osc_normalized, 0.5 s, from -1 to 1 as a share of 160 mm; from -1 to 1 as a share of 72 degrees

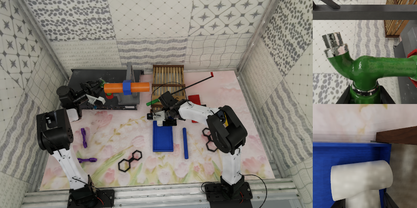R 372 -54 32, 33 20 -92, 94 -1 33, 51. L 507 273 190, 62 -78 1, 0 -1 -100, 37. Camera -138 5 928, 57 -1 -82, -5 -100 -2

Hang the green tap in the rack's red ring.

[0.000, 0.000, 0.000, 0.000, 0.000, 0.000, -0.10, -0.001, 0.002, -0.075, 0.000, 0.000, 0.000, 1.00]
